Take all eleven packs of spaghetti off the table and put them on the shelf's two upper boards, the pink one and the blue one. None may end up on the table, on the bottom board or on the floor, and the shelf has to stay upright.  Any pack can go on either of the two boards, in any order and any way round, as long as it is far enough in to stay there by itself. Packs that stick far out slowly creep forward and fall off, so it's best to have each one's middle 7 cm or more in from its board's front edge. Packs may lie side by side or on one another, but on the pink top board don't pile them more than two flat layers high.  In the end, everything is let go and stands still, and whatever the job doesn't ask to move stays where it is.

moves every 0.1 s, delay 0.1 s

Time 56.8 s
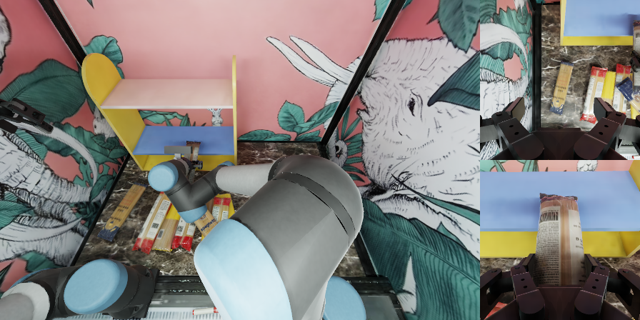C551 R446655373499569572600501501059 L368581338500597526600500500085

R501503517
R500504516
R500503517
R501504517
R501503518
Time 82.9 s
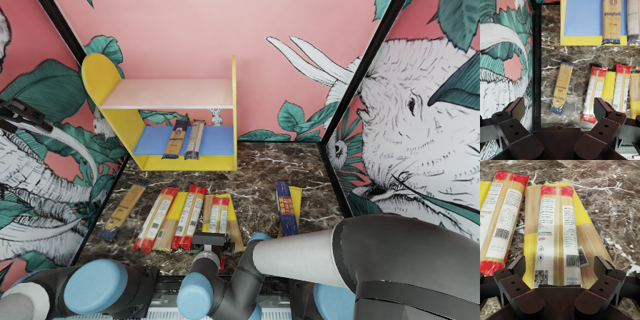C551 R478680301503577563600500495085 L368581338500597526600500500085

hold
R500505503
R499510507500499499500
R498514510
R499510507
R499509507
R499510509
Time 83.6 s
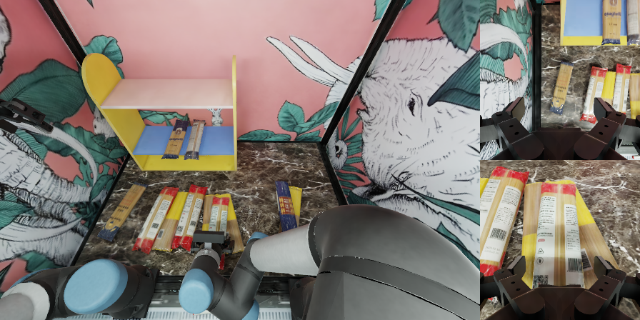C551 R477683304503577564600500496085 L368581338500597526600500500085

R499513511
R499509508
R499509508
R499510509
R500513511
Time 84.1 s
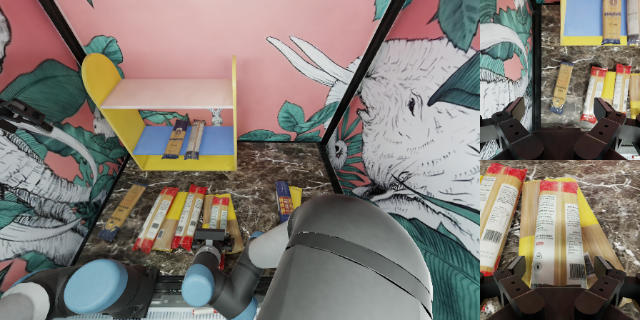C551 R477688308503577564600499496085 L368581338500597526600500500085

R499509508
R499507507
R499506506
R499505506
R499504505
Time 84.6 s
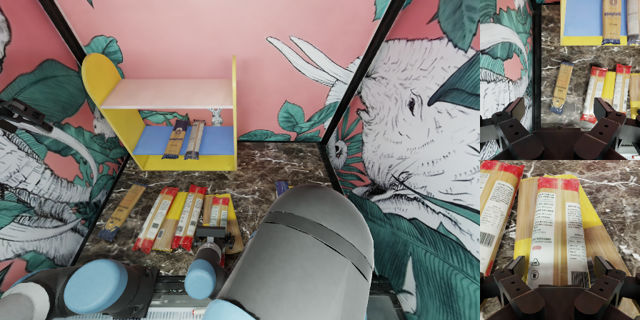C551 R478692311503577564600499496085 L368581338500597526600500500085

R499503504
R499503503
R499501502499499500460
R499499502499499500460
R499498501500500500460
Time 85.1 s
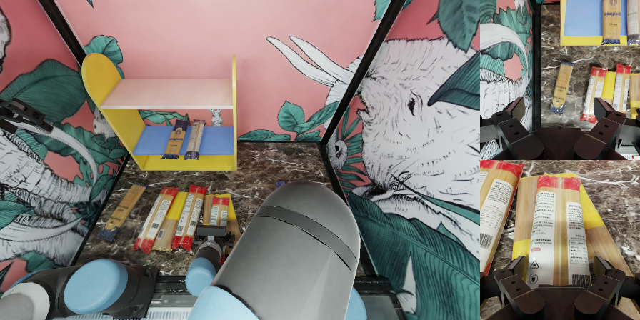C551 R477692312503577563600499497073 L368581338500597526600500500085

R500498501500500500460
R500496501500500500460
R500495501500500500460
R499490500500500500460
R499485501
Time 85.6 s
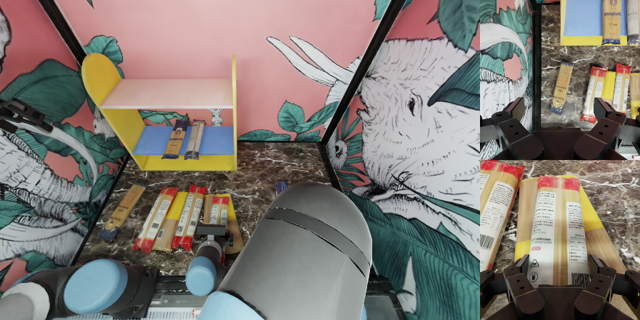C551 R478691312503577563600499496070 L368581338500597526600500500085

R499485501
R499485502
R498485501
R498485502
R498491502
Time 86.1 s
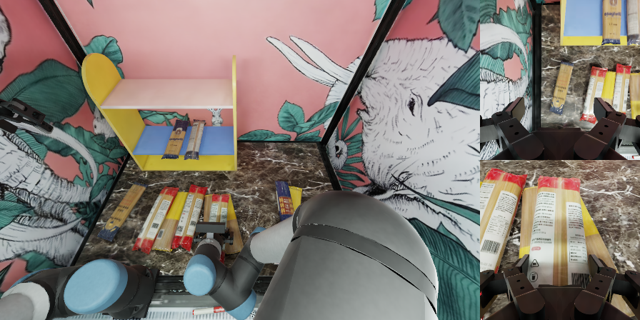C551 R478685311503578563600499497070 L368581338500597526600500500085

R499496502
R498498501
R498498501
R499498501
R499498502
R499498502
R499498502
R499498501
R499498501
R499499501
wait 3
R492496505
R476489517
R454476532501499501490
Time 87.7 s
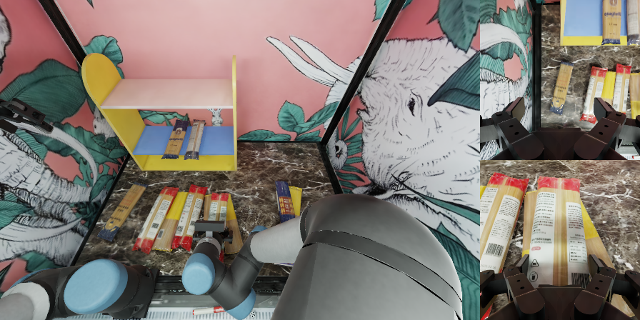C551 R476683313503578563600499497070 L368581338500597526600500500085

R436461545
R427448551501498501490
R428439551501498500490
R437436545
R452443534501498500490
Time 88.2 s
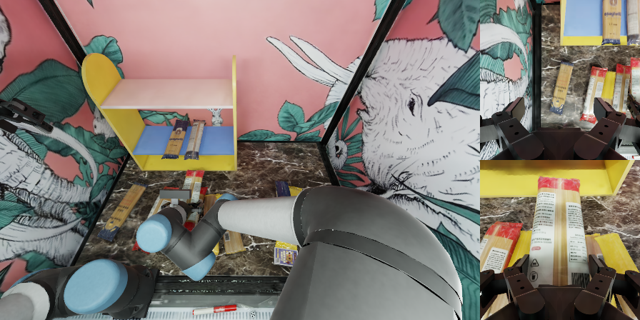C551 R445660335500577564600500499070 L368581338500597526600500500085

R470460522
R487482509
R497495503
hold
hold
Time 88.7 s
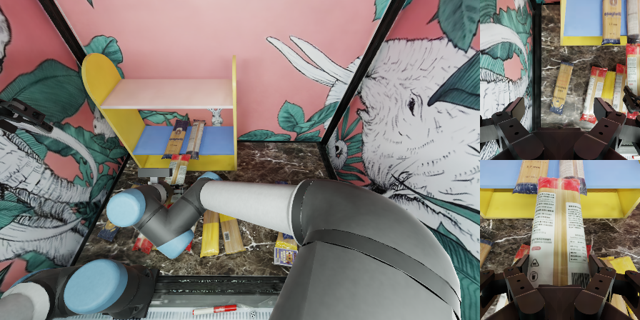C551 R437650340500576565600500501070 L368581338500597526600500500085

hold
R497499503
R489498513
R477497527
R466497541
R459498553
R454499563
R453501571
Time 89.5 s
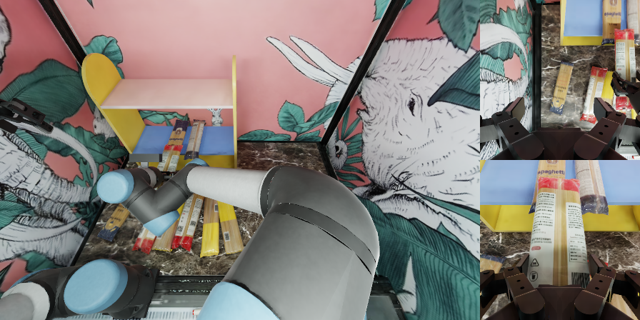C551 R422649359499576565600500501070 L368581338500597526600500500085

R453504575
R457507577
R461511576
R467513573
R474515567
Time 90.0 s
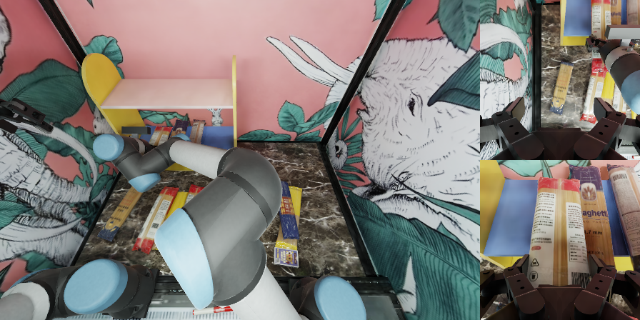C551 R405652389499576565600500501070 L368581338500597526600500500085

R481514559
R486514549
R490511537
R494507522
R498504510
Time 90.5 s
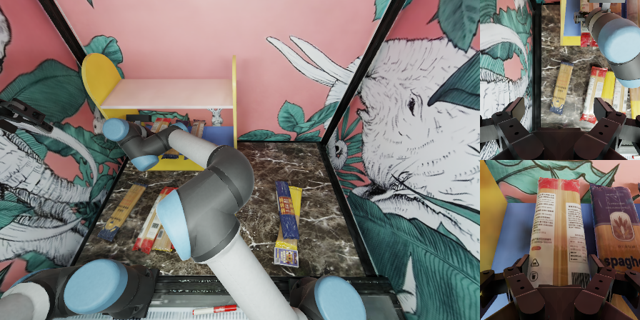C551 R397658413500576565600500501070 L368581338500597526600500500085

R500501502
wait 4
R500503501
R500505501
R500508501
R500508501
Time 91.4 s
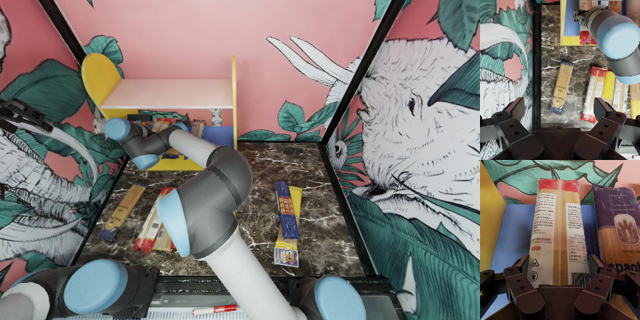C551 R397659414499576565600500501070 L368581338500597526600500500085

R500508501
R500507500
R500506500500500500515
R500505500500500500515
R500504500500500500515
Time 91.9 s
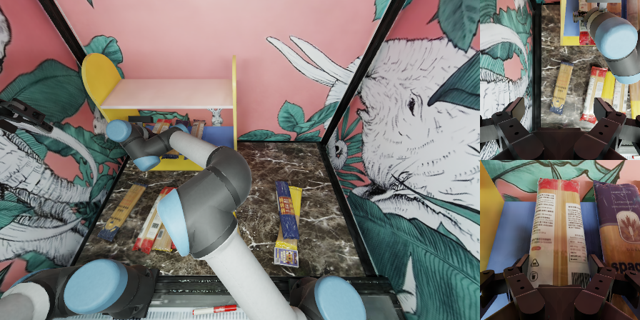C551 R397661414499576565600500501072 L368581338500597526600500500085

R500503500500500499510
R501501494
R501499488
R500498483
R499497486
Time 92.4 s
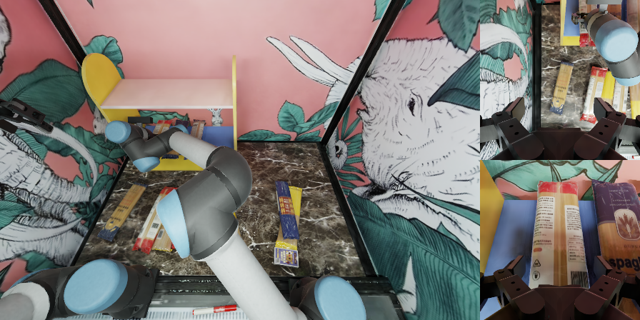C551 R397660412500576565600500501085 L368581338500597526600500500085

R499496486
R499495486
R499494484
R499494486
R499493486
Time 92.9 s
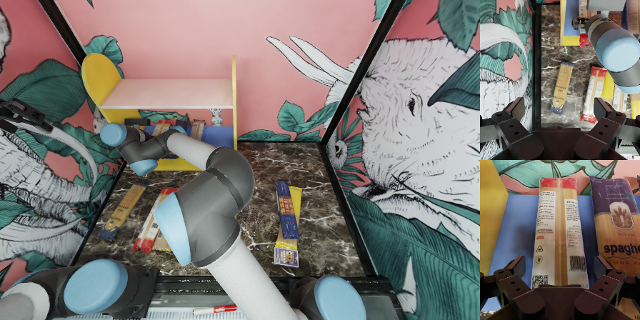C551 R397658406500576565600500501085 L368581338500597526600500500085

R499492486
R500490485
R500492487
R500492488
R499491488
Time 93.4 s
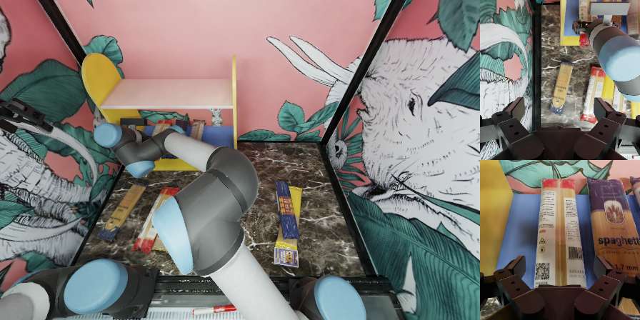C551 R397654401500576565600500501085 L368581338500597526600500500085

R499489486
R499491488
R500496492
R500499496
R500501497
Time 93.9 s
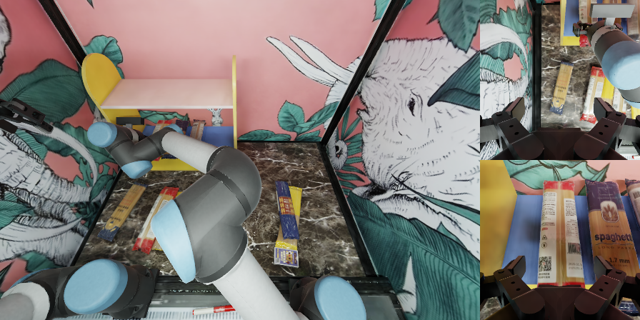C551 R397650398500576565600500501085 L368581338500597526600500500085

R500501498
R499501498
R499500498
R500500498
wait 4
R506499499
R522497499498500500500
R546493498496500500500
R567491494494500500500
R579491488493500500500
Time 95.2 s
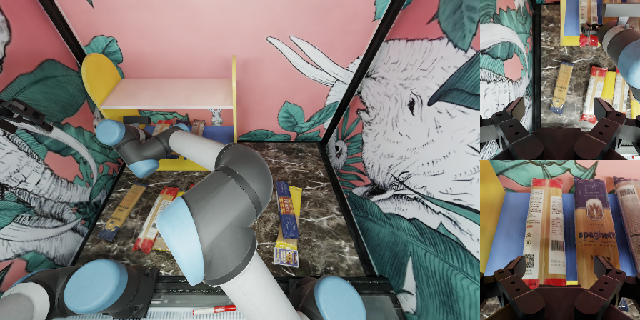C551 R410648396500579562600499501085 L368581338500597526600500500085

R583494482493500500500
R577497478493500500500
R564500479495500501500
R541501485496500501500
R519501493
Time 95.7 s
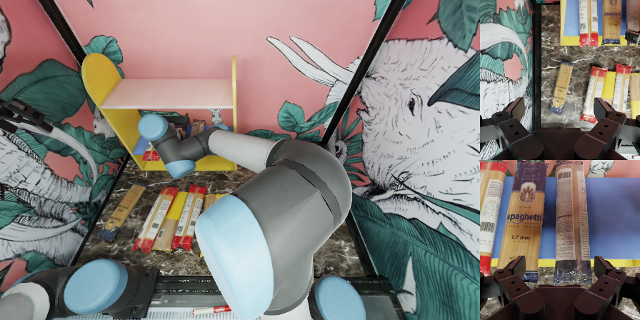C551 R442647388500584554600500501085 L368581338500597526600500500085

R505500499
hold
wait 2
R508501502
R531501504498500498500
R563500506496500496500
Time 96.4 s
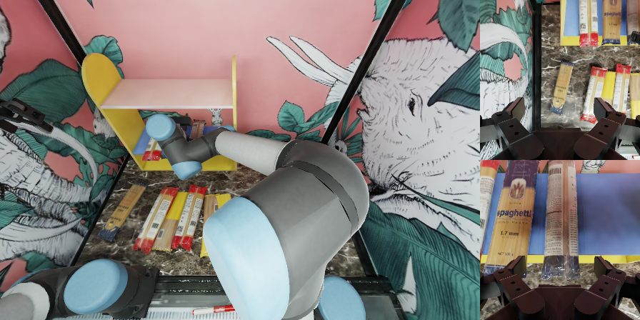C551 R445647387500585553600500501085 L368581338500597526600500500085

R595501504493501495500
R619504496491501495500
R634509482489501496500
R638514464489500497500
R632520448489500498500
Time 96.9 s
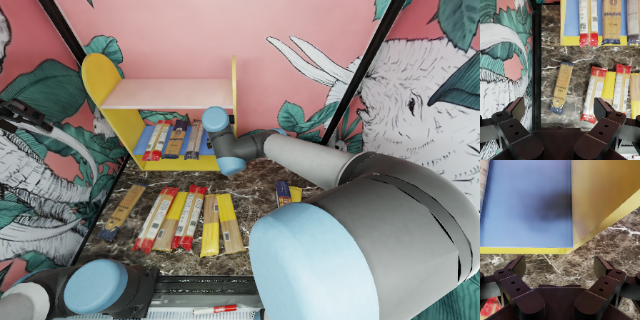C551 R492649385506590542600493501085 L368581338500597526600500500085

R620527433489500500500
R603532424490500502500
R582537420492500504500
R561538423494500504500
R542538431495500504500
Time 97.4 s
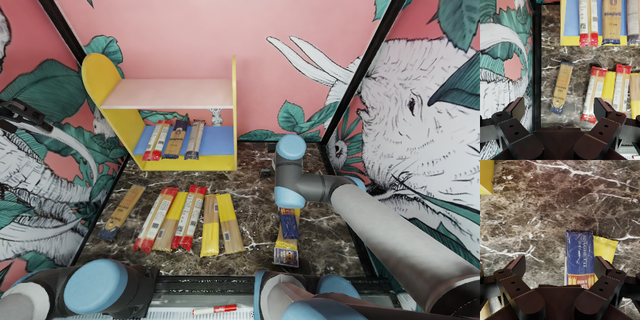C551 R540662353504596528600495502085 L368581338500597526600500500085

R526534443496500504500
R515528458498500503500
R507518475
R503509489
R501502498
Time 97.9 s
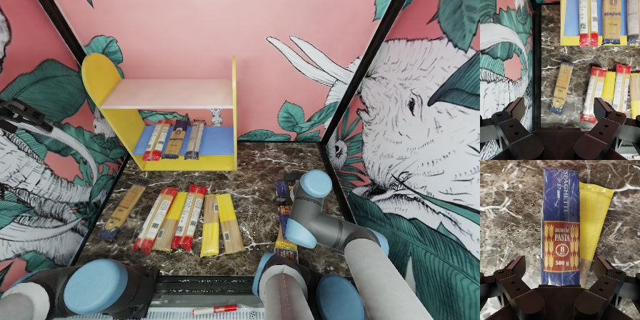C551 R550675333500597525600499502085 L368581338500597526600500500085

R500500500
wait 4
R501506502500500503494
R501512503500500505494
R502516504500500507495
R501512503500500504500
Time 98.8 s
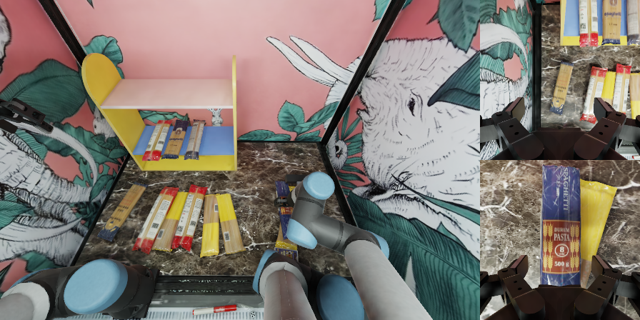C551 R551678333496597525600503502079 L368581338500597526600500500085

R501512503
R500514503
R500517503
R500512502
R500512502
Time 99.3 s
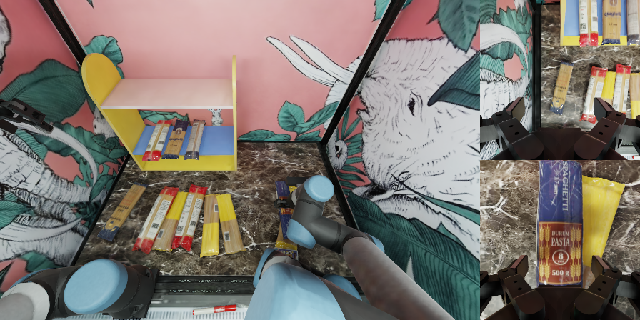C551 R551684335494597525600506502079 L368581338500597526600500500085

R499513503
R499517503
R499513502
R499510501
R499508501
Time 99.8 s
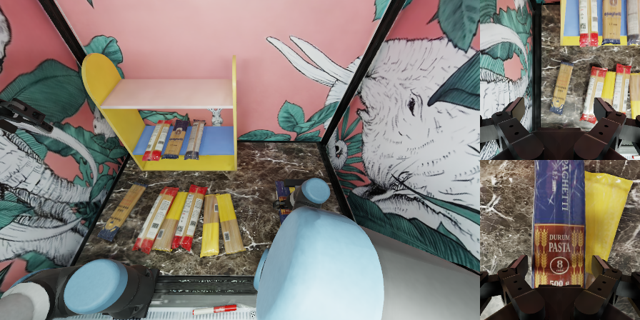C551 R551689336494597525600506502079 L368581338500597526600500500085

R499508501
R499507501
R499504500
R500503500
R500501499499500500460
